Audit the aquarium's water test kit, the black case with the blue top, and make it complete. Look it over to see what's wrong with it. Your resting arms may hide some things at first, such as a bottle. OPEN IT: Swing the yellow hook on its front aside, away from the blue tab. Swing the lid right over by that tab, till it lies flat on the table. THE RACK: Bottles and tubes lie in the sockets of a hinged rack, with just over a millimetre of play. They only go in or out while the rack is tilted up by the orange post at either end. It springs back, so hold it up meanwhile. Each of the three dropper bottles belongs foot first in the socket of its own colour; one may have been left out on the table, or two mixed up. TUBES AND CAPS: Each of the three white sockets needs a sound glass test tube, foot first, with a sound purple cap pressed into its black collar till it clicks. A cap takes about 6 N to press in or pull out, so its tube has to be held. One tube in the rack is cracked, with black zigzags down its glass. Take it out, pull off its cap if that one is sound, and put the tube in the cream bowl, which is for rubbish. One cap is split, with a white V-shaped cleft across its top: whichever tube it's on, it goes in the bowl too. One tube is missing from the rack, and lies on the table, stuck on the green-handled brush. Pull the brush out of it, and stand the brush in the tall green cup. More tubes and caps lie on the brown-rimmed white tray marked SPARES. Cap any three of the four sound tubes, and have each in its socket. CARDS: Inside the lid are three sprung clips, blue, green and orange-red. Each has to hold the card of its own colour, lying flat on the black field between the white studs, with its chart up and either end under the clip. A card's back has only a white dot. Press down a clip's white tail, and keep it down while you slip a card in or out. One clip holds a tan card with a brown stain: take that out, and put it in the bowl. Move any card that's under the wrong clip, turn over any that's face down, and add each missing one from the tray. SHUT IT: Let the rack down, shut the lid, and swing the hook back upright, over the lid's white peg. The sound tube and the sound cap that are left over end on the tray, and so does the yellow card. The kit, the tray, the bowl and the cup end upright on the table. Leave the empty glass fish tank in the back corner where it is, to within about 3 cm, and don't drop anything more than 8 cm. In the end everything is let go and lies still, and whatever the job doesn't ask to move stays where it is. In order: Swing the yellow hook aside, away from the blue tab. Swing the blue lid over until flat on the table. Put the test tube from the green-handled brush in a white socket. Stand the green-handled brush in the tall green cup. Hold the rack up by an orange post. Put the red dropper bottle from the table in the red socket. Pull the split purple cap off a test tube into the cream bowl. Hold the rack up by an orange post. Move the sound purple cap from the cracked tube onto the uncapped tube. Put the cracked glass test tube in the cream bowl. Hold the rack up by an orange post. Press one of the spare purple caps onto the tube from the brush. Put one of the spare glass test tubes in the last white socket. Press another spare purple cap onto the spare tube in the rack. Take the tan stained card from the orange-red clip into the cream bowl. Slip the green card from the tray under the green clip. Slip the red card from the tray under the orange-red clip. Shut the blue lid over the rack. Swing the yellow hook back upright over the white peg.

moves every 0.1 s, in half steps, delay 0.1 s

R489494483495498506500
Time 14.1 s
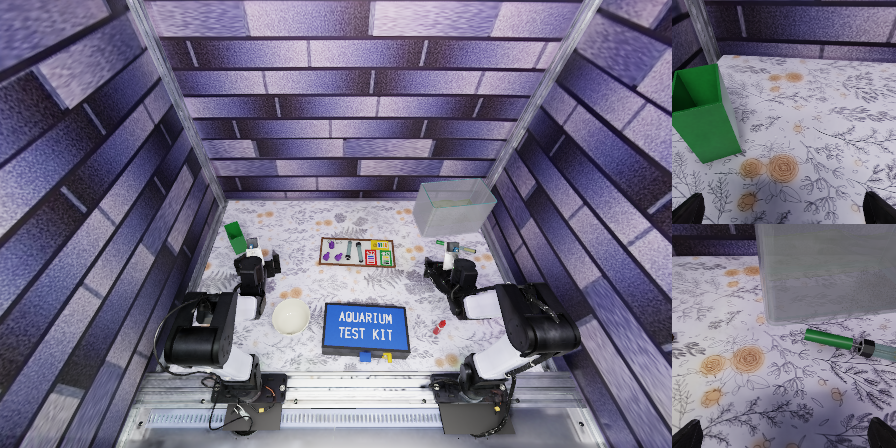C550 R594704384504542591600499496095 L436696386483534592599504517094

R477486466488494514500
R466476444484492523500
R452474431477488531500
R451494430472488528500
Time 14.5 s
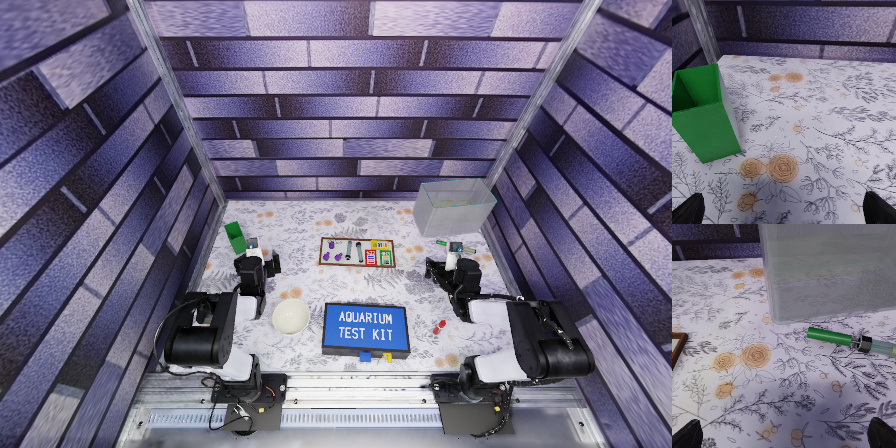C550 R592697379499543590600506498095 L436696386483534592599504517094

R448512422463488528500
R446520416459488528500
R446510416459490526500
R446500416462492526492
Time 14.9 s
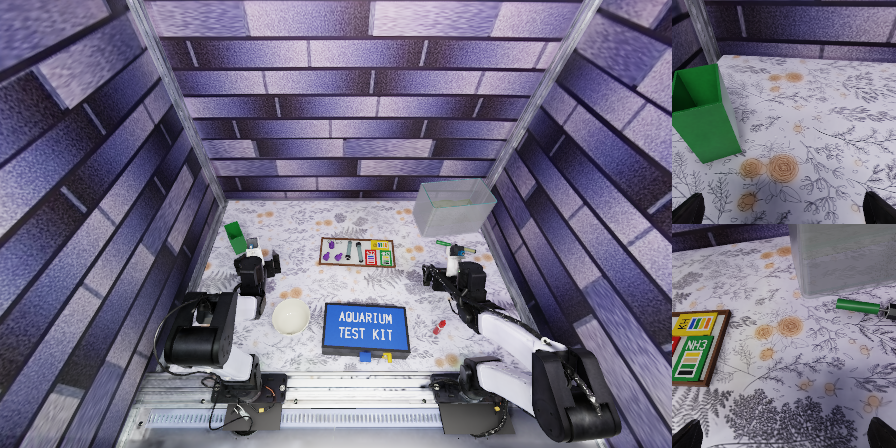C550 R586696369489553584599516502095 L436696386483534592599504517094

R446494416464494522492
R446494412462494521484
R464498434468498515484
R468498434469500511484
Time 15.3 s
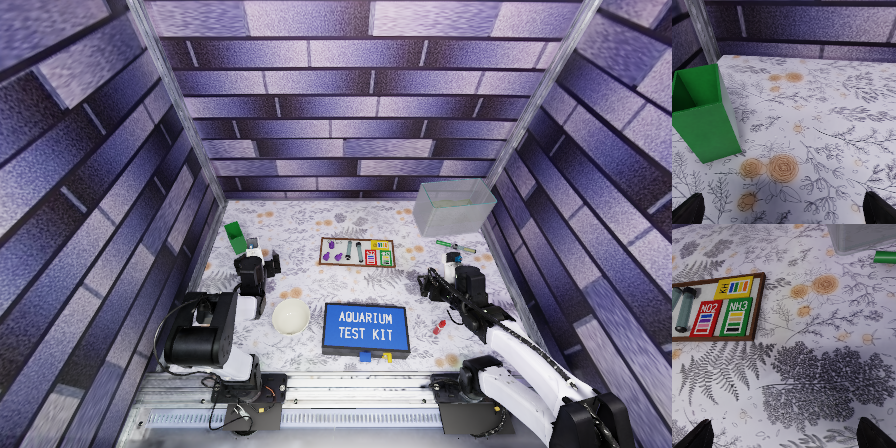C550 R576693356478563574596528505075 L436696386483534592599504517094

R465498428470502510484
R455490416470500510484
R473486439478504507484
R481490441479510502484
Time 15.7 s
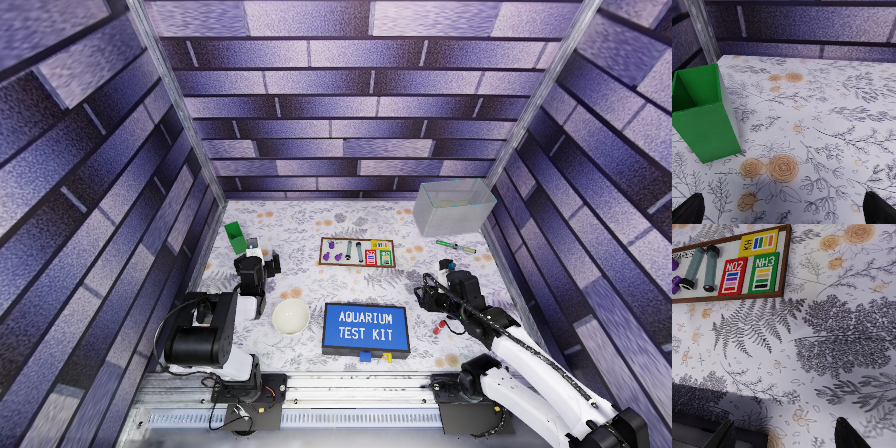C550 R567692345470571564594533507052 L436696386483534592599504517094

R480496434479510501484
R468490423479508501484
R485486445487512500484
R490486450487516498484
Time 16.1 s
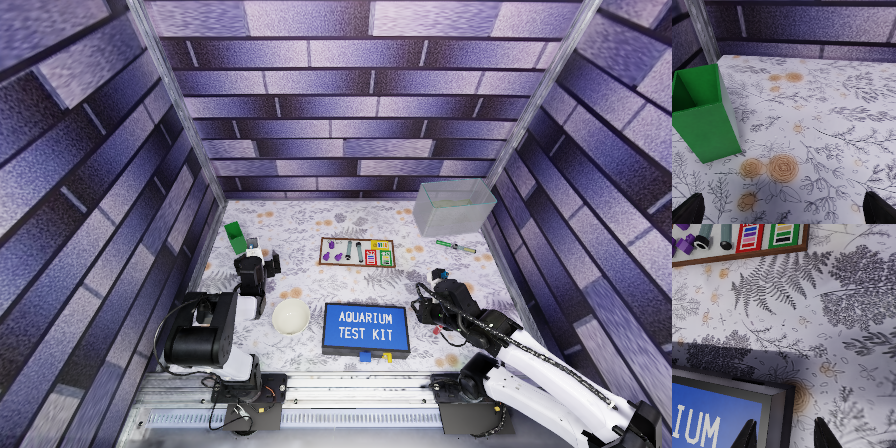C550 R560692334467577555593535507027 L436696386483534592599504517094

R485490445488516496484
R473490430488512496487
R486490452493516496490
R492492458496520495493
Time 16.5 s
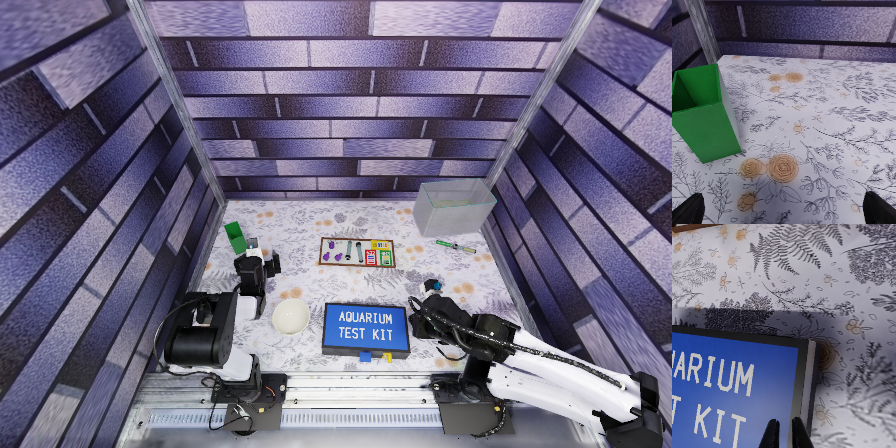C550 R554692322466581548594534508003 L436696386483534592599504517094

R491492457499522497500
R475490440499516497500
R486488461501518498500
R486488466504520500500
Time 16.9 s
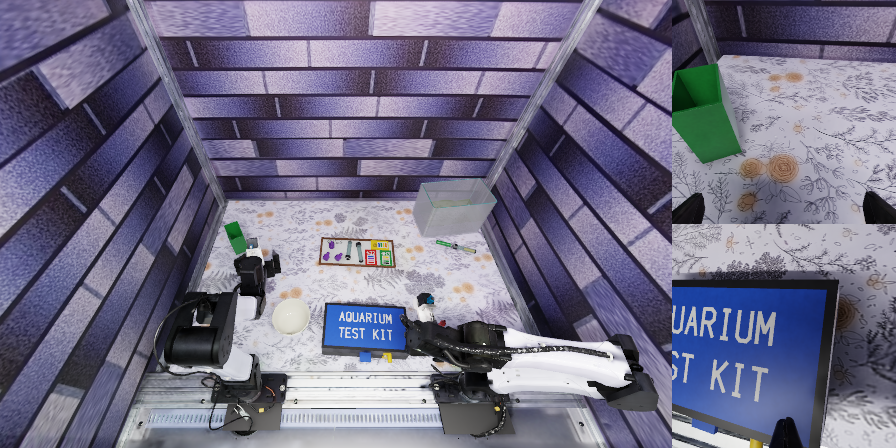C550 R548693312469584544595531507000 L436696386483534592599504517094

R483490462508518502500
R473490448508512502500
R480488465508514502500
R485488477509516505500
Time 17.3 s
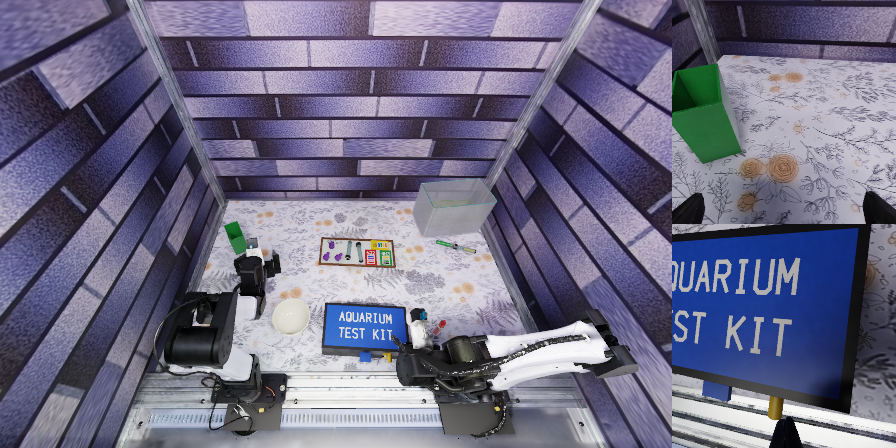C550 R544695303472585544596529505000 L436696386483534592599504517094

R487488482511514505500
R485488481511510505500
R487490486512508504500
R491488491512508504500
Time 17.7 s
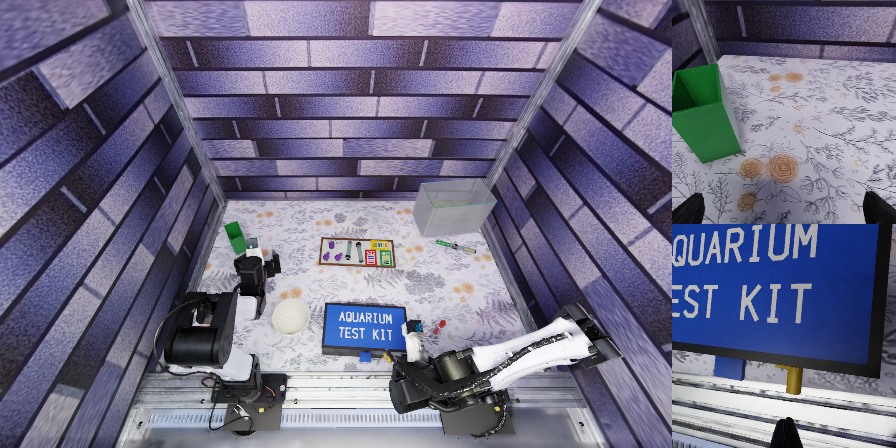C550 R540696297472584546595530503000 L436696386483534592599504517094

R494488495512506504500
R493486496512504504500
R494486499510504503500
R492486498510504503500
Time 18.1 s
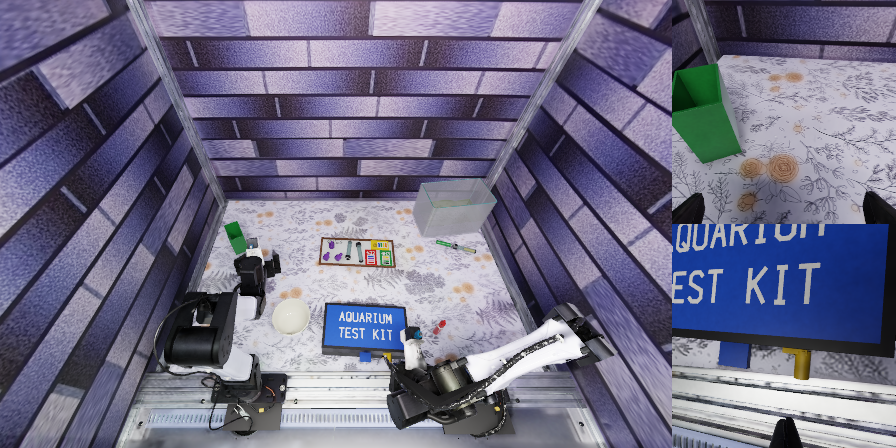C550 R539696294471584547595531503000 L436696386483534592599504517094

R492486498510504503500
R495486502511502501500
R497486505511502501500
R499484511511502501500
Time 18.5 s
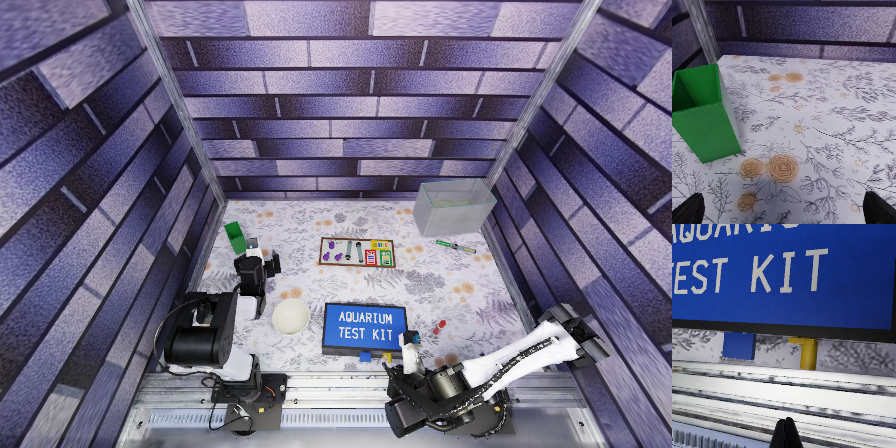C550 R538696293471583547595531503000 L436696386483534592599504517094

R501484512510502503500
R501484512511502501500
R501484512511502501500
R502486510509502500500
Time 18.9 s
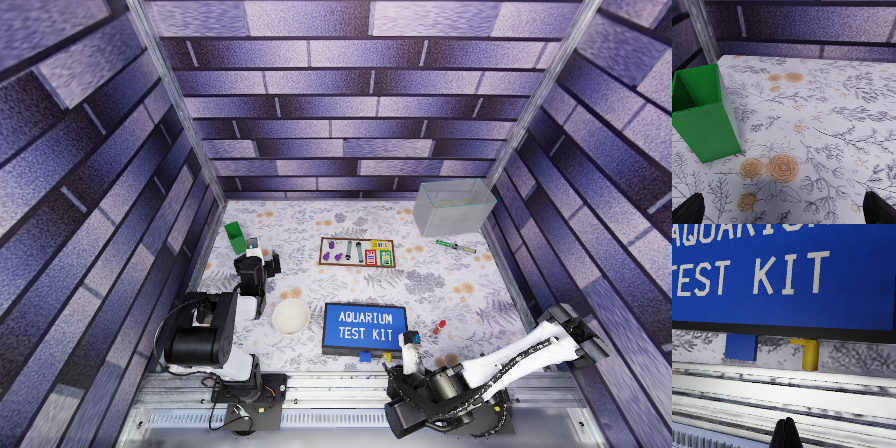C550 R537695293470582549595533503000 L436696386483534592599504517094

R505492507507502499500
R506498505
R505500503
hold
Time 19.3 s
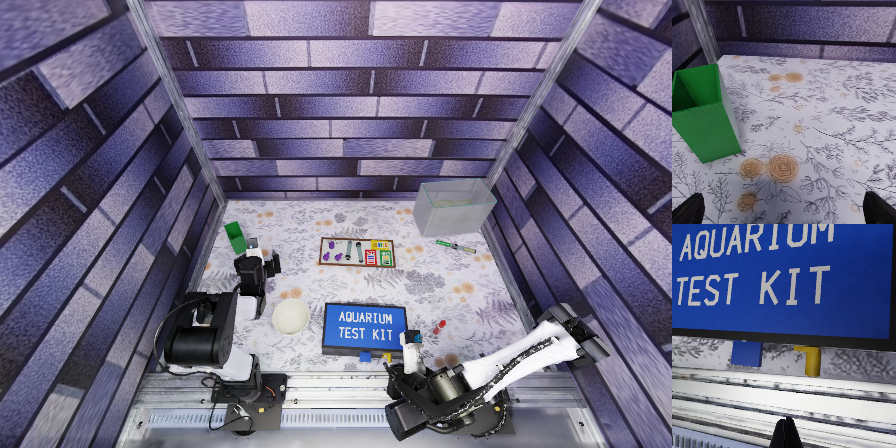C550 R538694294471580552595532503000 L436696386483534592599504517094

hold
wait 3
R496508503
R495516506
R491528513497500501500
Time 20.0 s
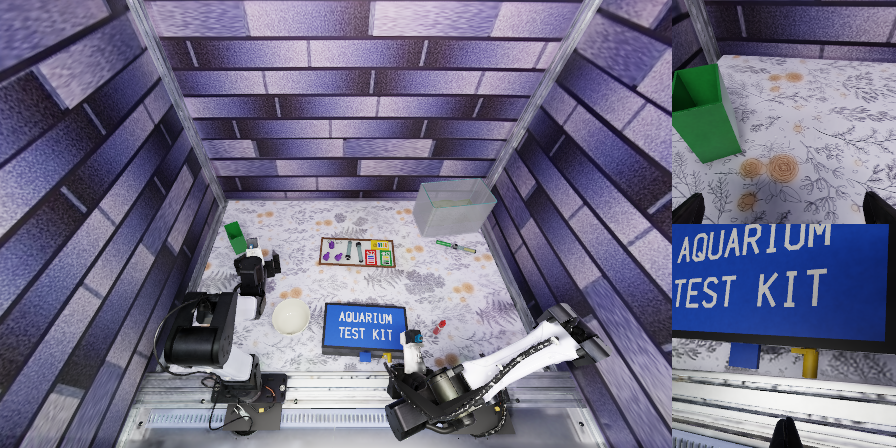C550 R537694294471580552595532503000 L436696386483534592599504517094

R487542520
R487550525496498500500
R483552520496496500500
R482546513495494502500
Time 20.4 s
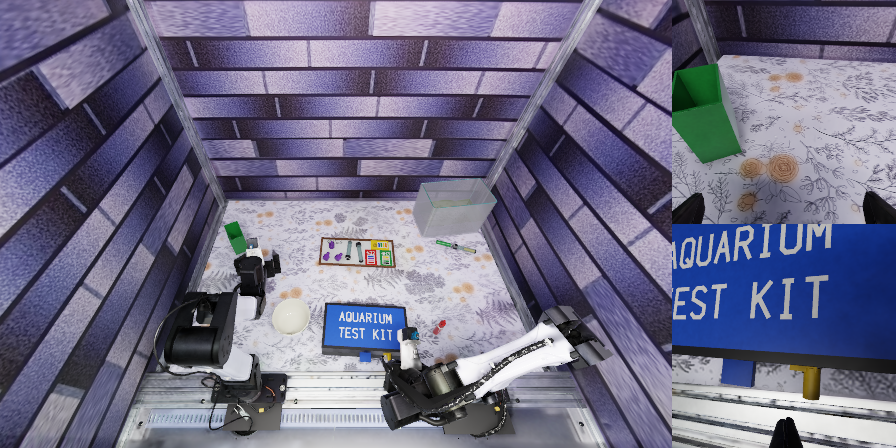C550 R537700299472580553595532501000 L436696386483534592599504517094

R480542508495494502500
R482538509494494504500
R482536509493494501500
R488528505493494501500
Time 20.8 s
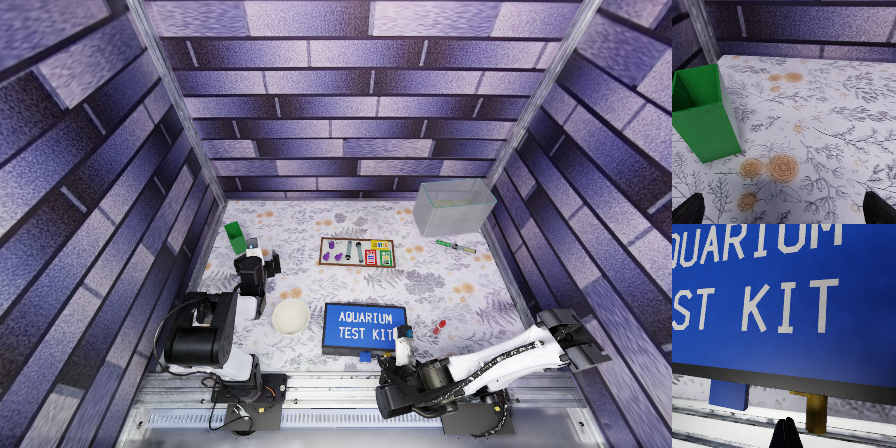C550 R535704302472580553595532501000 L436696386483534592599504517094

R490520497493494501500
R498518495493494501500
R505518494494496499500
R514520494494496499500
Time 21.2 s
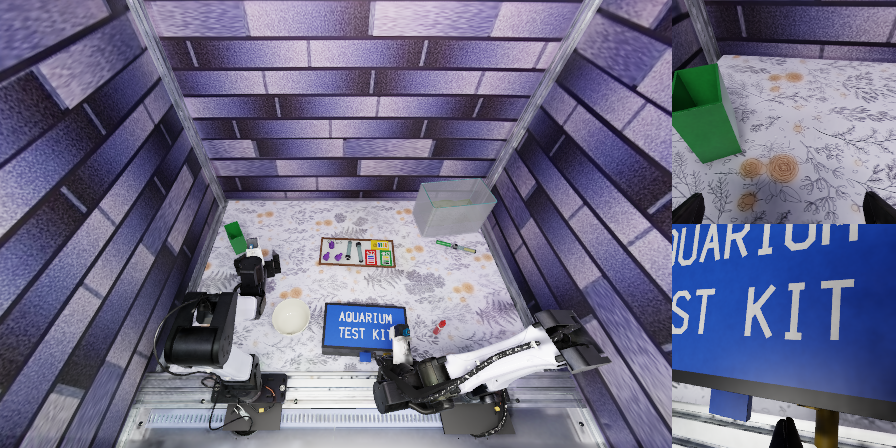C550 R534706302471580553594533502000 L436696386483534592599504517094

R517520493494496499500
R521518495496498500500
R519516494495498502500
R515514492495498502500
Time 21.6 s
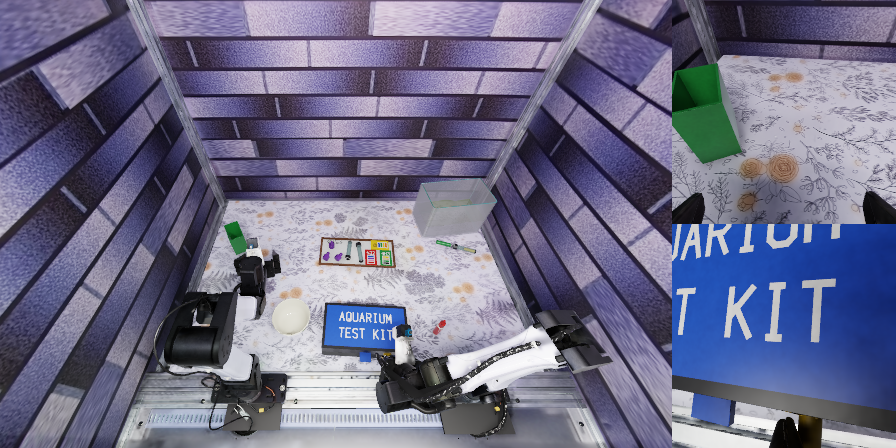C550 R536707302471580553595532503000 L436696386483534592599504517094

R517518493495498502500
R521520495
R521520495
R521522495
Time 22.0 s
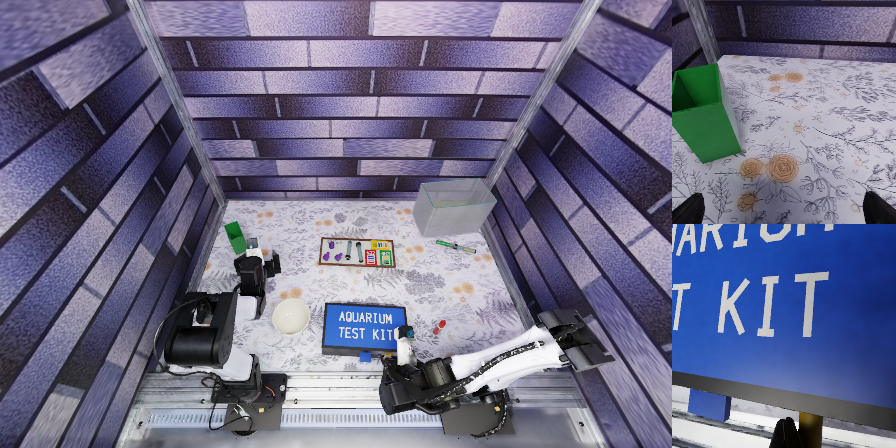C550 R537707302469580552594534503000 L436696386483534592599504517094

R521524495
R520524497
R517518497
R513514497
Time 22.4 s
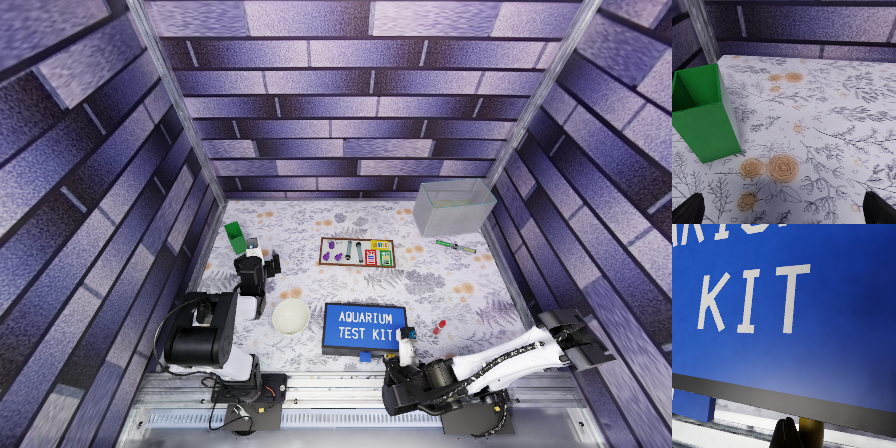C550 R538709301469580552594534503000 L436696386483534592599504517094

R511512497
R511512497
R511512497
R510512498
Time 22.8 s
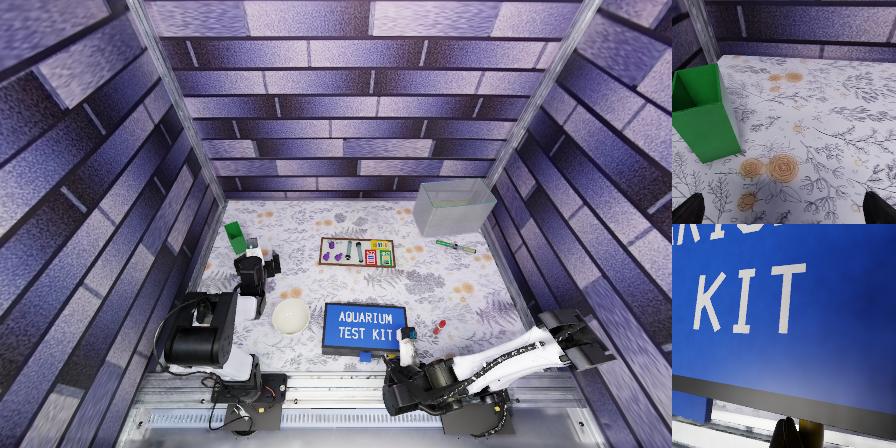C550 R539710301469580552594534503000 L436696386483534592599504517094

R506508496
R504506497
R502504496
hold
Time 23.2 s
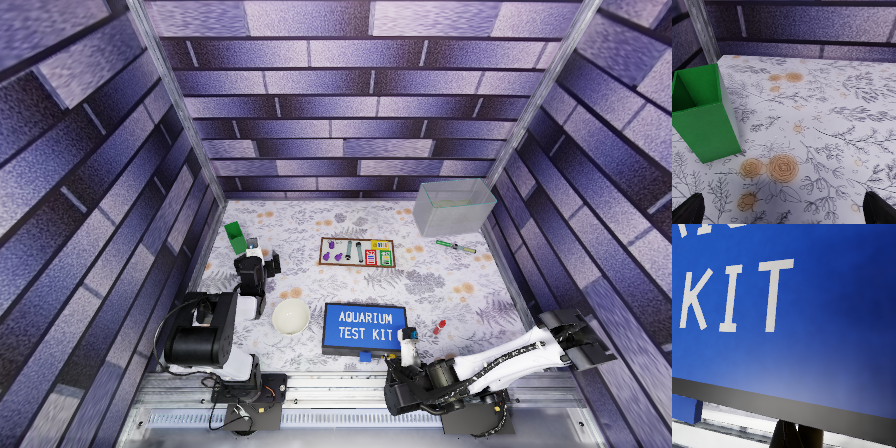C550 R540710301469580551594534503000 L436696386483534592599504517094

hold
hold
hold
hold
